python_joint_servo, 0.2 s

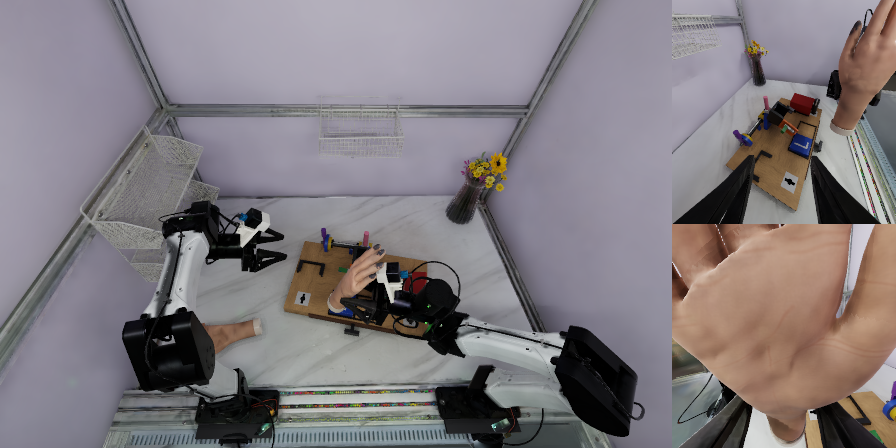R joints 49 70 27 53 -28 11, 187 29 277, 23 96 13, 97 -21 -14, 57. L joints 10 88 81 -76 72 82, 298 193 289, 20 -93 -31, -98 -21 2, 58. Camera -119 71 883, 63 -2 -77, -2 -100 1
right.servo_j([0.854, 1.228, 0.473, 0.920, -0.483, 0.200])
right.gripper.move(0.057)
left.servo_j([0.178, 1.527, 1.407, -1.328, 1.254, 1.427])
left.gripper.move(0.058)

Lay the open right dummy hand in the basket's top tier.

right.servo_j([0.818, 1.367, 0.642, 1.027, -0.518, 0.484])
right.gripper.move(0.016)
left.servo_j([0.180, 1.472, 1.472, -1.187, 1.291, 0.997])
left.gripper.move(0.065)
